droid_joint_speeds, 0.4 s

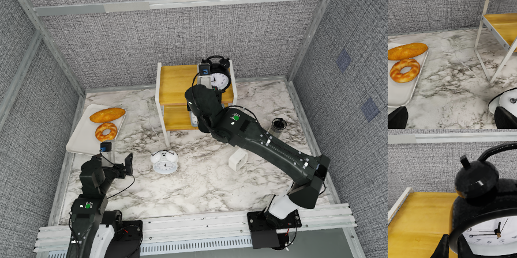R joints 54 87 98 -32 50 19, 345 -50 431, 97 3 -24, 2 -100 -2, 10. L joints -5 22 23 -25 5 2, 238 269 196, 90 -17 -40, -18 -98 1, 92. Camera -182 -6 997, 54 -2 -84, -6 -100 -2

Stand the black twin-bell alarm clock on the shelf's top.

[-0.16, 0.08, -0.15, 0.17, -0.05, -0.04, 1.00, 0.00, 0.00, 0.00, 0.00, 0.00, 0.00, 0.00]
